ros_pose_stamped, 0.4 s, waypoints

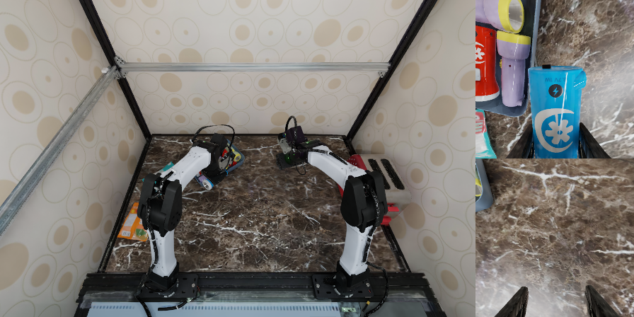R 470 -145 123, 46 15 -88, 32 -95 1, 57. L 386 161 110, 19 -1 -98, -68 -72 -12, 38. Camera -124 68 879, 63 -1 -78, 0 -100 1
right_pose: {position: {x: 0.4700, y: -0.1445, z: 0.1227}, orientation: {x: -0.956, y: -0.156, z: -0.247, w: 0.037}}
right_gripper: {position: 0.0572}
left_pose: {position: {x: 0.3864, y: 0.1610, z: 0.1097}, orientation: {x: -0.924, y: 0.370, z: -0.089, w: 0.030}}
left_gripper: {position: 0.0382}

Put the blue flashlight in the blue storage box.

right_gripper: {position: 0.0583}
left_pose: {position: {x: 0.4645, y: 0.1912, z: 0.1034}, orientation: {x: -0.895, y: 0.436, z: -0.093, w: 0.023}}
left_gripper: {position: 0.0001}
